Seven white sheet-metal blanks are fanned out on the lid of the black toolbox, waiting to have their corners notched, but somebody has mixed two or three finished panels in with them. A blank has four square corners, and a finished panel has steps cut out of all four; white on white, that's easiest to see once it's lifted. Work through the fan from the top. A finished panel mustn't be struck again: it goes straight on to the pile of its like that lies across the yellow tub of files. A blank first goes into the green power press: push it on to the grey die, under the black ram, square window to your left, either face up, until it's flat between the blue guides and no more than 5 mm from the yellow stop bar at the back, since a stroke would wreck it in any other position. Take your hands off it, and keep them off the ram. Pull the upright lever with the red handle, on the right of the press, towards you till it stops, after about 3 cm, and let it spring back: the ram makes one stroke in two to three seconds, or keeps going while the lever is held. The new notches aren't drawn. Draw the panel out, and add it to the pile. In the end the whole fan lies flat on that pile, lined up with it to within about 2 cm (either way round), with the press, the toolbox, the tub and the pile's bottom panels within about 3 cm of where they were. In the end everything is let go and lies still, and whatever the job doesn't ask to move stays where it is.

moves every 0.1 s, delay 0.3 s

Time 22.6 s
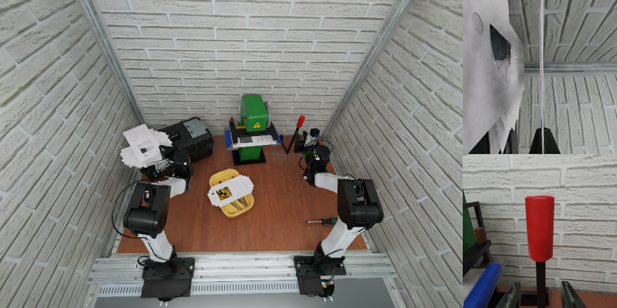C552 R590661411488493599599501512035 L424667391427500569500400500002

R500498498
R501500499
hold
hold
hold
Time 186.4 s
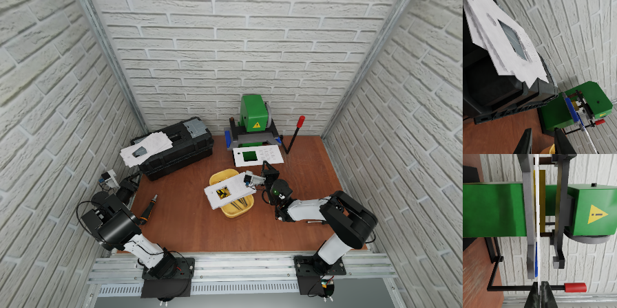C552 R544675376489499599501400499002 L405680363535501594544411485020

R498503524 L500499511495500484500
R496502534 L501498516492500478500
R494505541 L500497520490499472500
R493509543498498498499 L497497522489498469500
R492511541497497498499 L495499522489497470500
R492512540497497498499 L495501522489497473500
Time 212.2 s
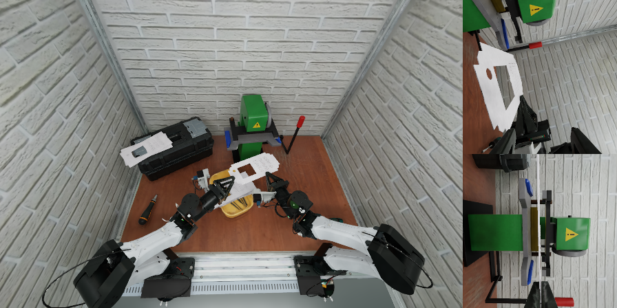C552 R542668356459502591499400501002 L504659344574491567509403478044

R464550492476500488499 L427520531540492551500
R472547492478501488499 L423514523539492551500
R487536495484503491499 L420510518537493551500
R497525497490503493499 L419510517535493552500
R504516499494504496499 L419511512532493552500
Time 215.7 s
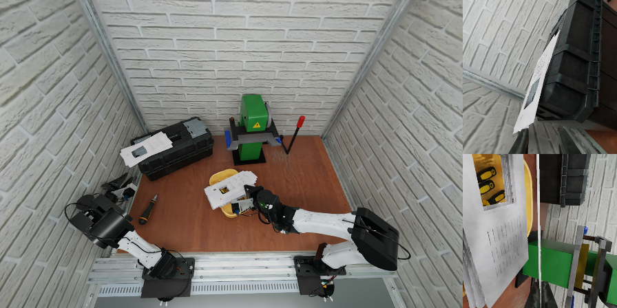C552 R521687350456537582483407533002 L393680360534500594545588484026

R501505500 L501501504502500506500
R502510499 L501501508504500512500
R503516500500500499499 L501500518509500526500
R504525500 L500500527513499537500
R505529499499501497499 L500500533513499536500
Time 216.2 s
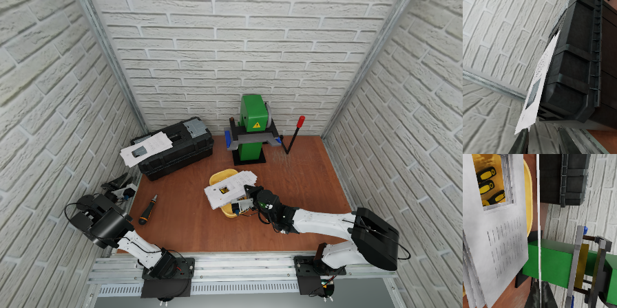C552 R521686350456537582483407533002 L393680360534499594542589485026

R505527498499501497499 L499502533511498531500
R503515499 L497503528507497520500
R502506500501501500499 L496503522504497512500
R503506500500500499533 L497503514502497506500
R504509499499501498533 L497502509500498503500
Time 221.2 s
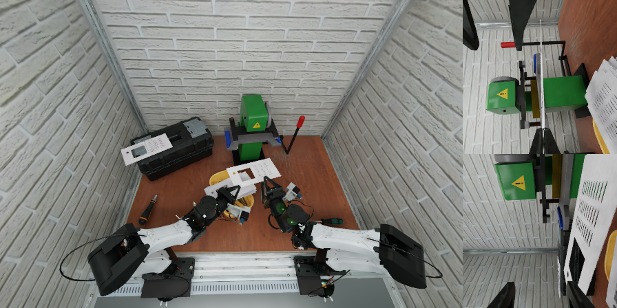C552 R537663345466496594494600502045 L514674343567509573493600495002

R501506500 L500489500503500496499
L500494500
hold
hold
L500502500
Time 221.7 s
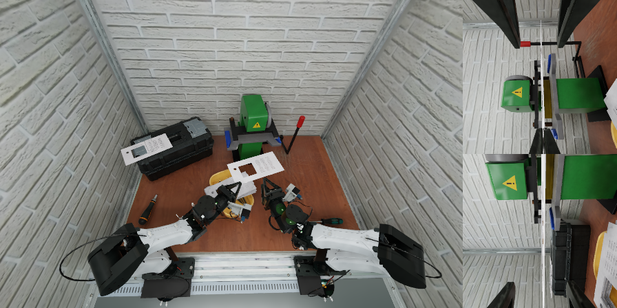C552 R538667345466500594499600500045 L514667343568500574500600500002

L500503500
L500502500
L500502500
L500502500
L500502500
L500502500
L500502500
L500502500
L500502500
L500502500
L500502500
R499498502500500500516 L500502500
R498497504501500500516 L500502500
R496495510501500500509
R493493515502499500500
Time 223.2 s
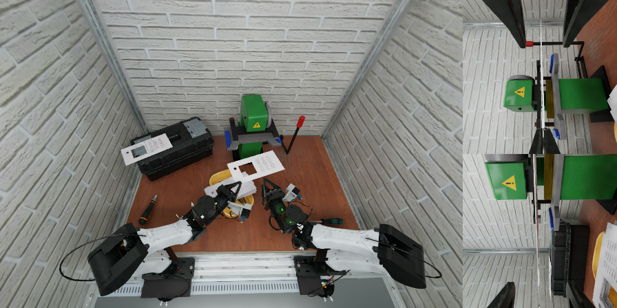C552 R538667345466500594499600500049 L515667343568499574500600501002

R491490518
R488485519503498503500
R488485516503498504500
R488487514503498504500
R491488509503498504500
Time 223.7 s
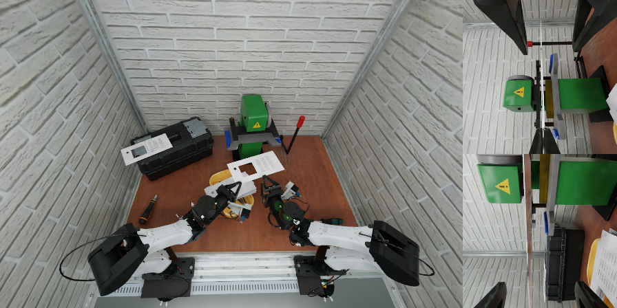C552 R538669349467503595503600498060 L515667343568499574500600501002

R493487505503498504500
R494485503503498504460
R495486503502499504460
R496486503502499504460
R496487503502499504478
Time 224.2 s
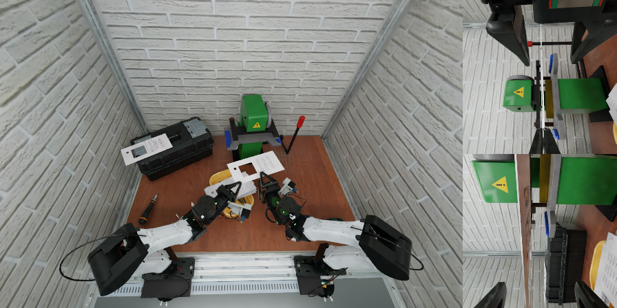C552 R536669353466502594503600499052 L515667343568499574500600501002

R497491502501499503490
R498497500
R498497500
R498497500
R498497500
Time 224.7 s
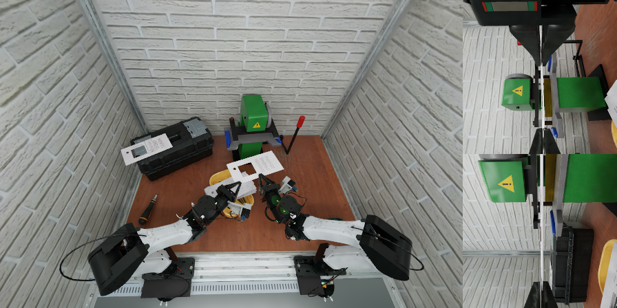C552 R535667353466500594500600500002 L514667343567500574500600500002

R499497500
R499497500
R499498500
R500498500
hold
L501500498
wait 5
L501500498500501501515
L501500499500501501515
L499499498500501500540
L495500500498498501535
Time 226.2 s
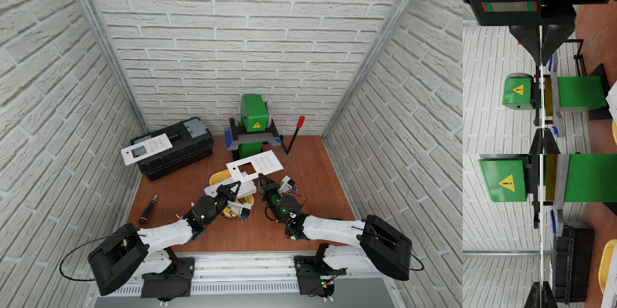C552 R535666354465500594500600500002 L514667344567499575500600500003

L488498496498497501521
L482499491497496502500
R504504502500504500499 L471506488495496503500
R508509506500509499499 L462517488493495504500
R514519520499517499499 L452530511490491504500
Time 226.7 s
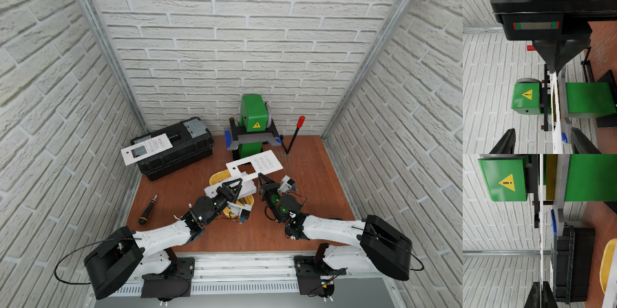C552 R534666354465499594499600500002 L514662341570494571504600505049

R519527532499524500499 L446541535486489503500
R516521544500521501499 L443548558483487501476
R514509549502516503499 L445549563482489497476
R509496544504509504499 L442540556484492493487
R502494536504504504499 L438528548488493489500
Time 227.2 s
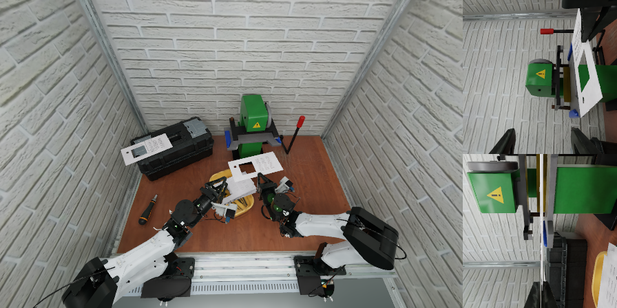C552 R536673359477503597502600497002 L497659343563490577507599507044

R498499521502500502499 L430512536493494487500
R496503511 L426507529495494487500
R497505504 L422506526495495488500
R498505502 L422508524495495488500
R499505502 L422511517494495488500
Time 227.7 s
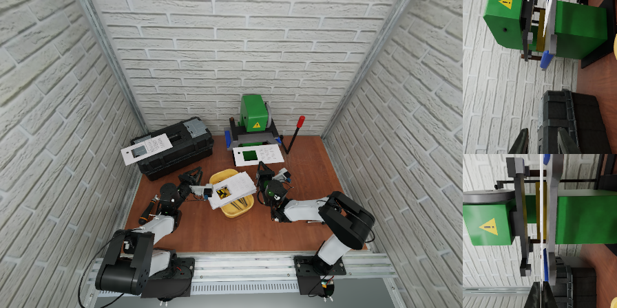C552 R539673375489500599499600500002 L469674365548501588513599491026

R500505502 L423513509493495487500
R500505502 L423512495493495487500
R500504502 L423512485492494487500
R500502501 L423514477492494487500
L424515474491494486500
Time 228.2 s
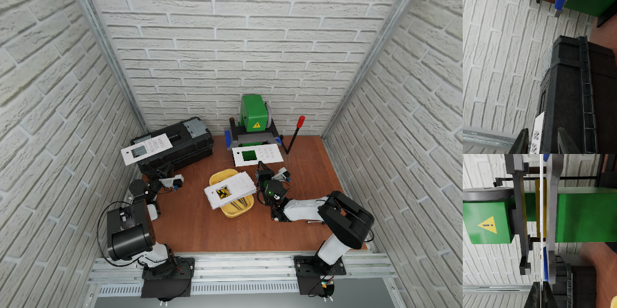C552 R538674375487500599499600500002 L434676373538498593525597492026

L425517476491495485500
L427517478492495484500
L444516491493496484500
L460516502493496485500
L478513508494497487500
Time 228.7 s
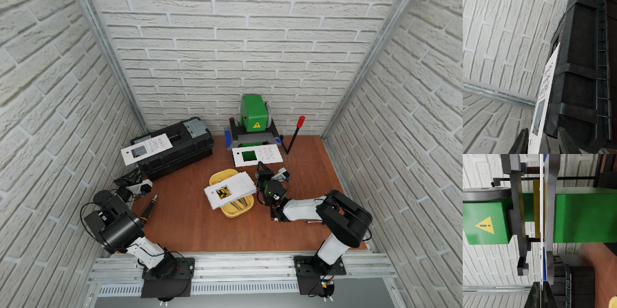C552 R538674375487500599499600500002 L402677364528498596532594493026

L487513509494497488500
L490515506493496487500
L491517505493496487500
L490517503493496488500
L490516503493495488500
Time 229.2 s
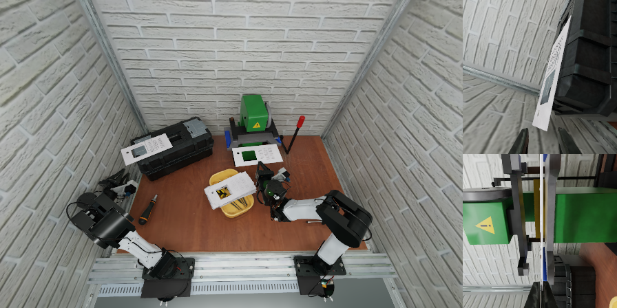C552 R538674375487500599499600500002 L390677363527497596535593493026

L490517503493495488500
L490516503493495488500
L491515502494496489500
L492511502496496492500
L494507501497497495500
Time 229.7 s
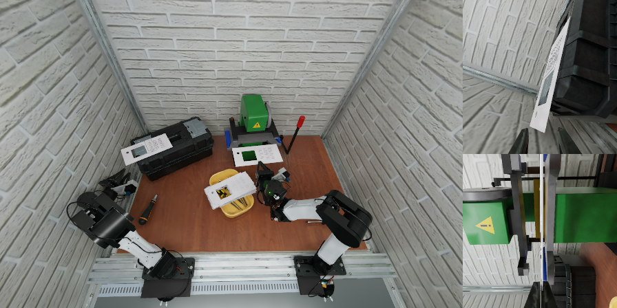C552 R538674375487500599499600500002 L390678364527498596537592491026

L496502500499498497500
L498500500
hold
hold
hold
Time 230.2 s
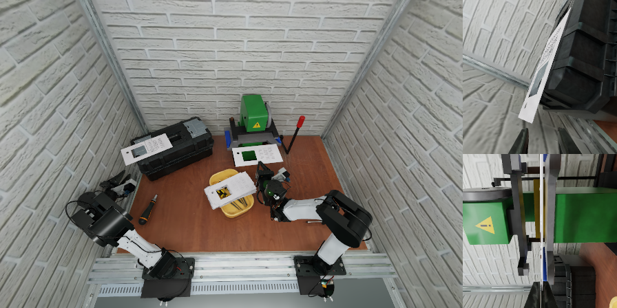C552 R538674375487500599499600500002 L388681364524500597546588488026

hold
hold
hold
hold
hold
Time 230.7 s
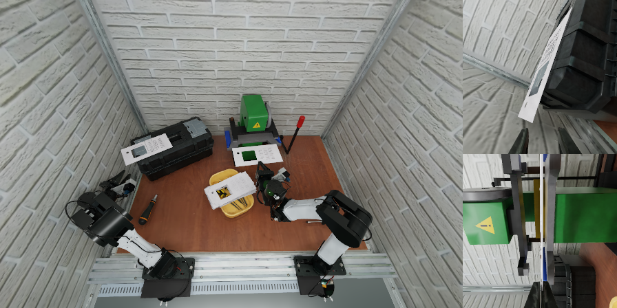C552 R538674375487500599499600500002 L388681364524500597547588489026

hold
hold
R500500506 L501500504501500507500
R500500511500501499499 L500500508503500513500
R499501524 L500500518507500527500
R498503534 L500501527509499538500
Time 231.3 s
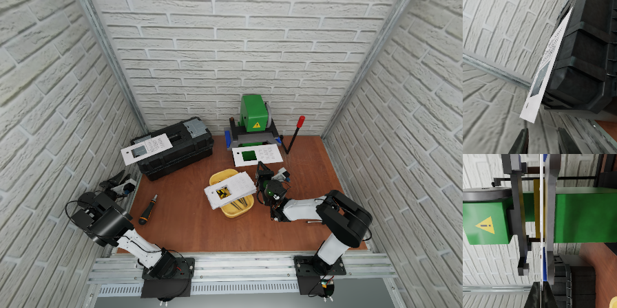C552 R538674375487500599499600500002 L388681364524500597545588489026

R495506542499500499499 L500502531509498538500
R494508544 L498502531508497533500
R491509541498498498499 L496504526504497521500
R491508539498497498499 L496505521502497511500
R492507533499497498499 L497505512500497505500
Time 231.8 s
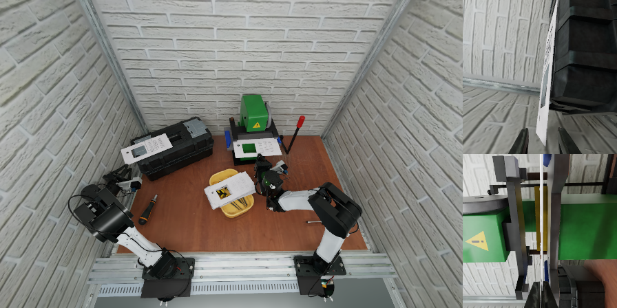C552 R538674388491499600498600501002 L389680373526499597513599498026

R493506530499497498499 L498505507499498502500
R494505522 L498504503
R495504518 L498503503
R496503511499498499499 L499503502
R496503508 L499503502
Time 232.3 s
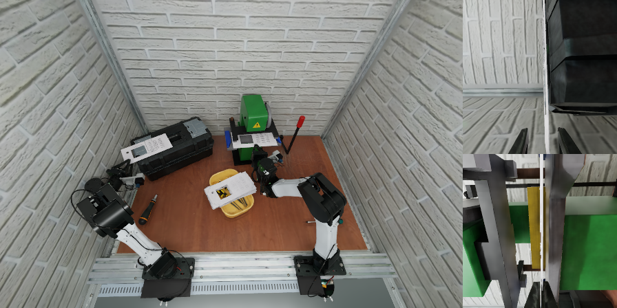C552 R536676403491499600499600501002 L388680379525499597500600501026

R496502508500499499515 L500503501
R496502507500499499515 L501502501
R497501504499499499540
R500502498498499498539
R501499489498499498525 L500500500500500500474
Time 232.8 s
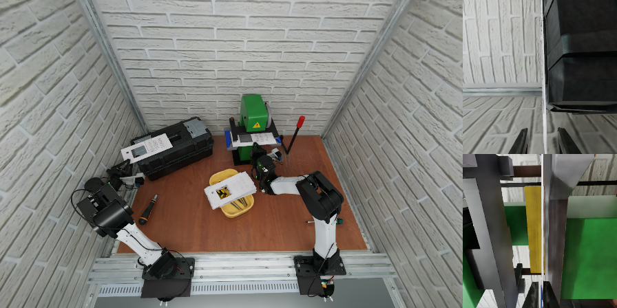C552 R535676407491499600498600501009 L388681379524500597500600501026

R502496480498499498506 L500500500500500500474
R508494467499499493500 L500499500500500500491
R515490457500499489500
R531482462502499471500 L500498499
R546476471505500455500 L500496499
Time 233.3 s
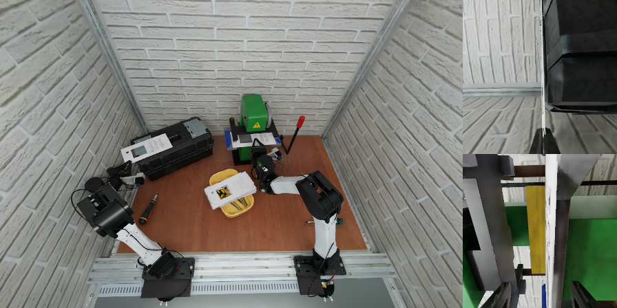C552 R536676405490499600499600501053 L388681379524500597499600500002

R562472483507500438500 L501486498
R572475491506501426500 L501475497
R570482493504500419500 L501469496
R563487492502498416500 L500465496
R552493501499496423489 L499469497503500503499
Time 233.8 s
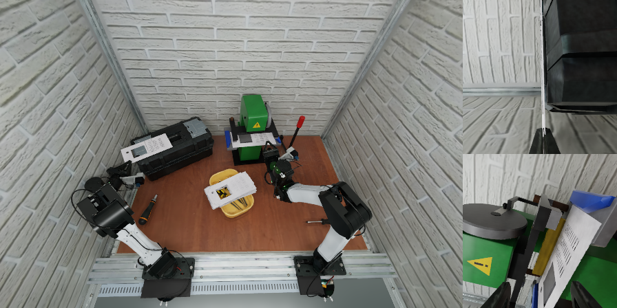C552 R553665395492496600538592507053 L388681379524501597500600499002

R545497510498496432488 L500475497503500503499
R532499525496494448493 L501481497503500503499
R524494536497494461500 L501482497504500503499
R513499535496494474500 L500480497505500504499
R507509527494494482500 L500479497505500504499
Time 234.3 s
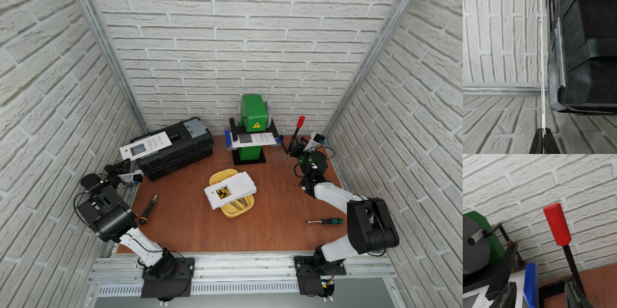C552 R584654398495495600595531506042 L388676379524503597503600497002

R500516513493495489500 L501481498505501504499
R497514505494496493500 L501485499504501503499
R496512501495498496500 L500491499
R497511500496498498500 L499496500
R498509500497499498500
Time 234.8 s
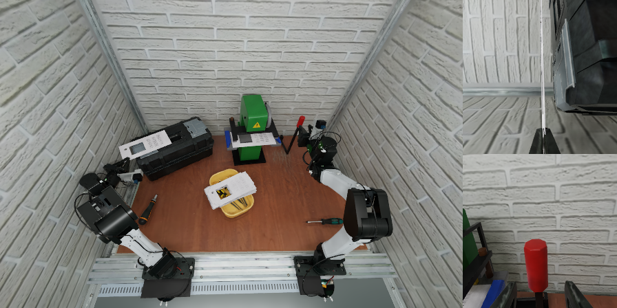C552 R591649409490496599599503510042 L389673379524501597501600499002

R498509500497499499500
R499509500497499499500
R499508500
R499506500
R500504500
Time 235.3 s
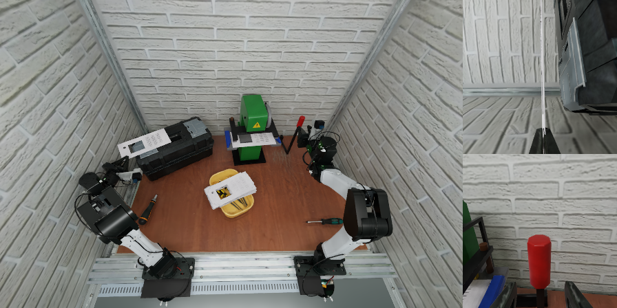C552 R590651409489498599599501511042 L389671379524499597500600501002

R500503500
hold
hold
hold
hold
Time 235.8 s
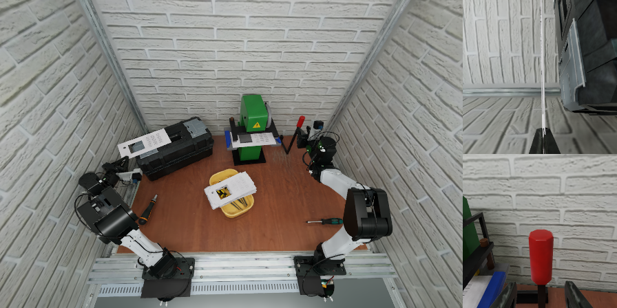C552 R590652409488500599599501512042 L389671379524499597500600501002

R499501504
R497501508
R496499519
R495494527
R496490526
R495491519
R497493510501501500460
R498493505501501500460
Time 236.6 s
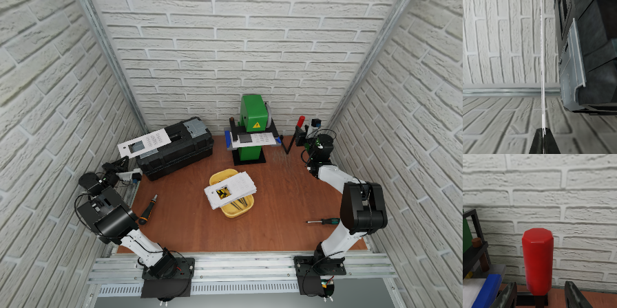C552 R590654416488501599599501512042 L389671379524499597500600501002

R502495500502502500477
R502496497503502501477
R503501489504502501477
R503507482506502501490
R504511476507502501490
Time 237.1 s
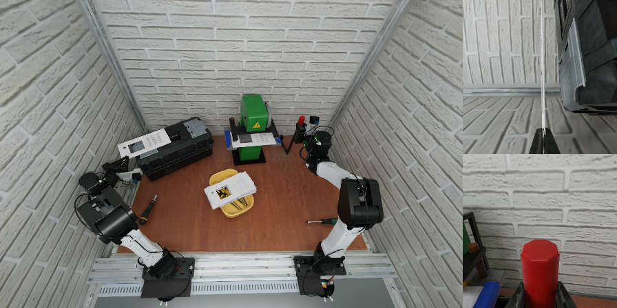C552 R589654419487501599599500513024 L389671379524499597500600501002

R503514473507501501490
R502512476504501501490
R501511479502500501490
R501507486500500501514
R500504489499500501513
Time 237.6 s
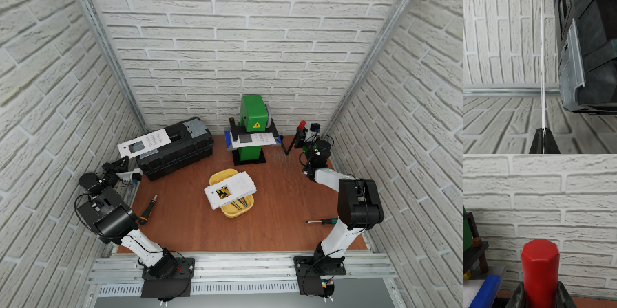C552 R589658413488492599599500512024 L389671379524499597500600500002

R500502491499500501511
R500495494
R500490494
R500490494
R500489495
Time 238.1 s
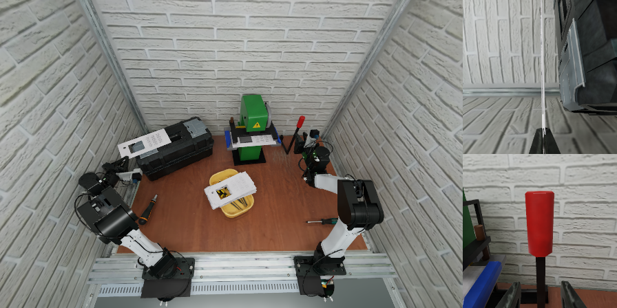C552 R590662410489493599599501511035 L389671379524499597500600500002

R500489497
R500493498
R500498499
hold
hold
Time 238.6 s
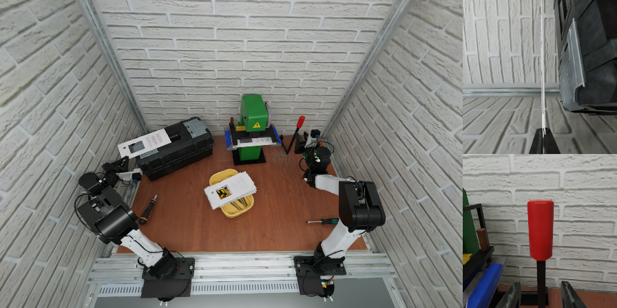C552 R590660409489491599599501511035 L389671379524499597500600500002

hold
hold
hold
R496501494499500496510
R491502487498501492510
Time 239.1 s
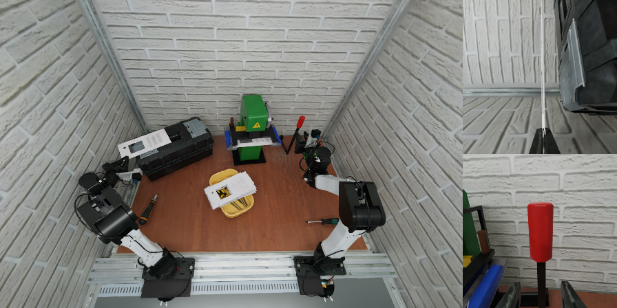C552 R590660409489491599599501512035 L389671379524499597500600500002

R478506471496502481506
R467509459495502472500
R451521459497503457500
R445531467499505445500
R440544480502507433500
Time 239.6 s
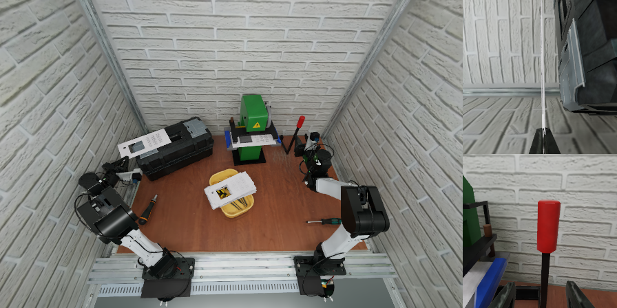C552 R586660402488493599599493511044 L389671379524499597500600500002

R439548486505508425500
R438540496508509422500
R437533501510509421500
R446515512511509432500
R454499523512508444500
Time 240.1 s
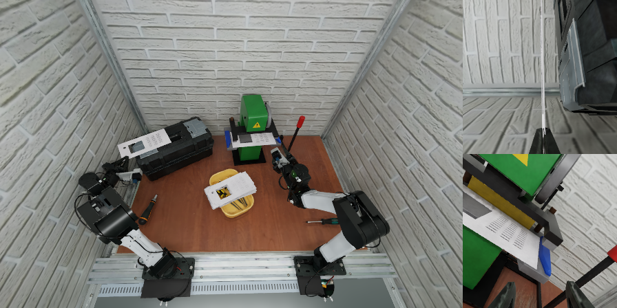C552 R558672389482500598572432513044 L389671379524499597500600500002

R475494527509508462500
R488498526505507476500
R496506517501505485500
R497511511499503490500
R498513507498502493500
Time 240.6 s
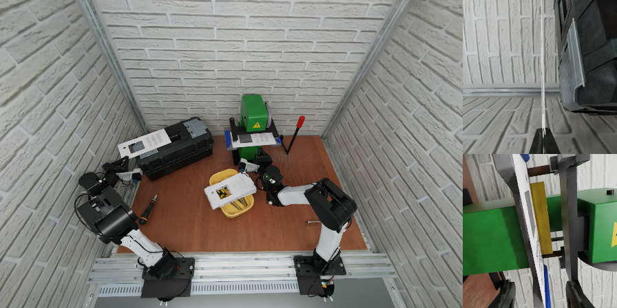C552 R538676393485498599512401500044 L389671379524499597500600500002

R498512507497501495500
R498512506497501496500
R497512506498501496500
R497510505498501497500
R499508503498501497500
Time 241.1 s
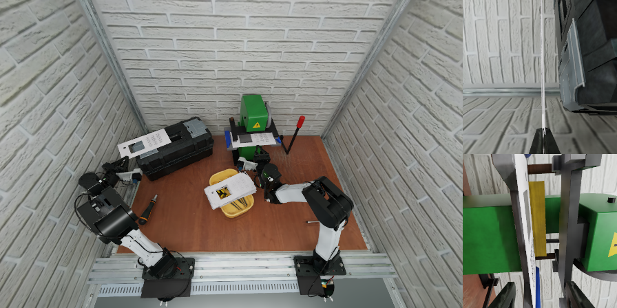C552 R537675395487497599504400498044 L389671379524499597500600500002

R500502501
hold
R500498500
R500498500
hold
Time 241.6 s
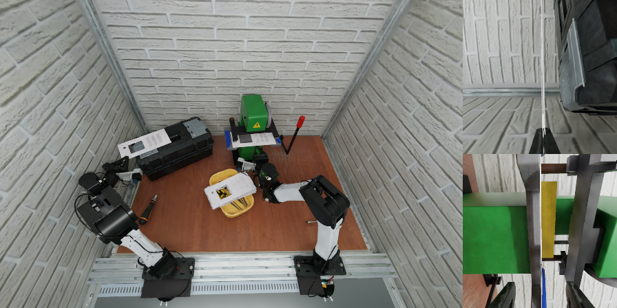C552 R536678397488500599500400500044 L389671379524499597500600500002

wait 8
R500498503
R500498507
R498499515
R496502521
R498508521
R498513517497499499500
R498514509497498498460
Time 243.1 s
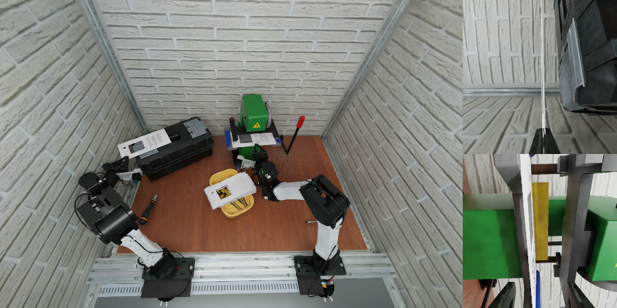C552 R536675399489497599502400498044 L389671379524499597500600500002

R496512505497498499460
R497511502498498499475
R498508502
R498504500
R498502498
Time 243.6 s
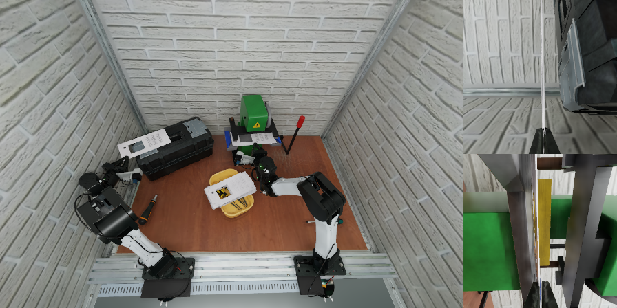C552 R536676404490498599501400499002 L389671379524499597500600500002

R499498485
R501495472
R506494448
R507489429
R502491420499497501499
R496494421497496501499
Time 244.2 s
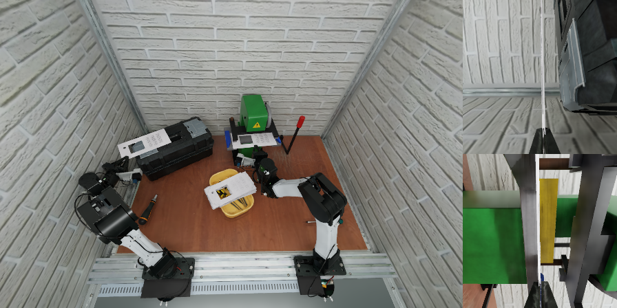C552 R537678400489501599500400501002 L389671379524499597500600500002

R481502429492491500499
R469509435486487499499
R460518440481483497499
R457526440478482494499
R461529446478483493499
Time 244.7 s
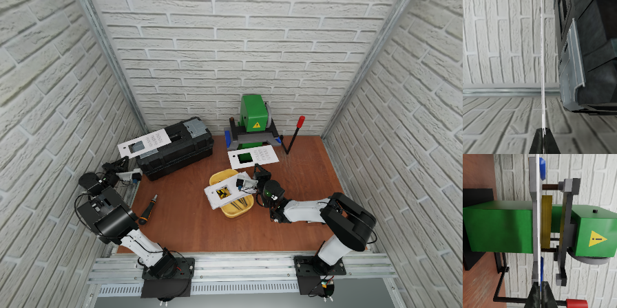C552 R532676370480507598498400506002 L389671379524499597500600500002

R463525453480484493499
R476514469486490496499
R486504481491494499499
R495498491496498502499
R497493495498499504499
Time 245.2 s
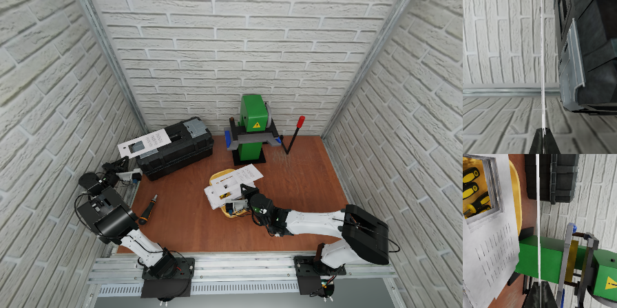C552 R516685349460532586484405528002 L389671379524499597500600500002

R496489496500499505499
R495488497500499506499
R495487497501499506499
R495486497501498506499
R495487498501499505499
